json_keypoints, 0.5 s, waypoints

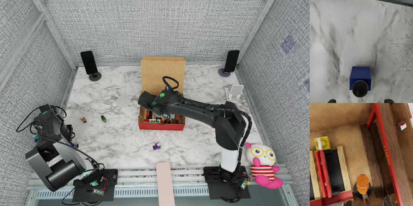R 290 -43 124, 49 -24 -84, -28 -95 11, 27. L 153 450 66, -3 16 -99, 98 18 -1, 46. Camera -144 30 856, 55 -1 -84, -2 -100 0
{"right": {"points": [230.5, -14.2, 224.0, 296.1, -20.9, 121.0, 283.2, -65.6, 126.3]}, "left": {"points": [157.5, 431.0, 184.5, 186.0, 455.8, 65.9, 120.9, 444.1, 66.2]}}

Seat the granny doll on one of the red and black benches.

{"right": {"points": [197.9, -4.3, 241.3, 233.9, 5.7, 122.2, 250.7, -57.9, 141.7]}, "left": {"points": [157.5, 431.0, 184.5, 186.2, 455.8, 65.9, 120.7, 444.0, 66.2]}}
